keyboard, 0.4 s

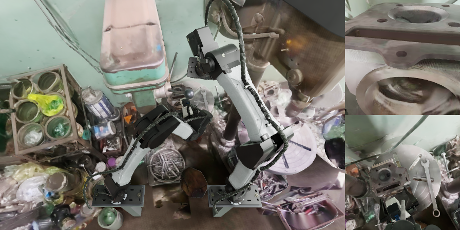R 86 512 546, -3 74 67, 99 11 -8, 19. L 19 825 605, -40 20 89, 91 2 41, 93. Camera 817, -2 83 56, 100 3 0

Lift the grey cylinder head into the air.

R> x19 L> a1 w10
